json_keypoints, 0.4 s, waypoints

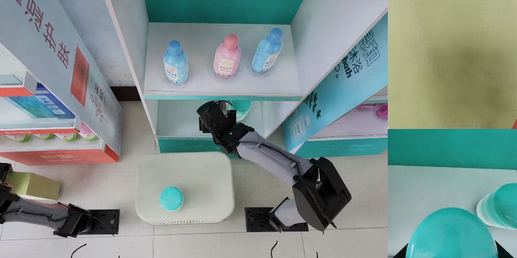R 349 -114 114, 69 1 -72, 3 -100 2, 74. L 130 605 22, 0 -2 -100, 100 -6 0, 68. Camera -11 -11 955, 34 -3 -94, -1 -100 3
{"right": {"points": [266.3, -115.3, 200.9, 347.8, -67.1, 113.4, 350.8, -161.1, 115.0]}, "left": {"points": [129.4, 607.0, 141.8, 173.7, 602.2, 21.9, 85.4, 607.4, 21.7]}}

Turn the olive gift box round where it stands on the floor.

{"right": {"points": [266.2, -115.3, 200.9, 348.0, -75.2, 113.5, 350.5, -153.1, 114.9]}, "left": {"points": [123.9, 598.5, 171.2, 161.0, 616.6, 52.9, 93.6, 592.5, 49.8]}}
